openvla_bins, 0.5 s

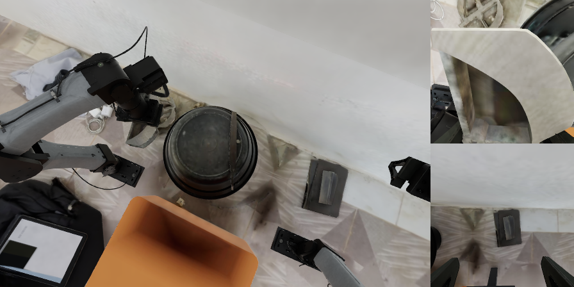R 459 71 497, 19 -22 96, 92 39 -9, 92. L -208 -72 652, -2 24 97, 98 17 -3, 69. Camera 997, 0 -22 -98

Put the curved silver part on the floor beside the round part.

128 128 128 128 128 128 255 76 108 139 128 130 137 76
